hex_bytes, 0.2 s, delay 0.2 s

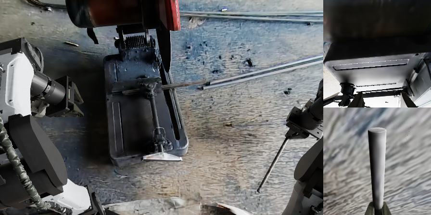R 422 692 322, -13 99 -4, 79 8 -61, 10. L -236 562 348, 36 92 14, -16 -8 98, 40. Camera 742, 0 85 53, 100 0 0

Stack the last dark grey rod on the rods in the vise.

7B96E377986B80C881FFF800800800800800800930
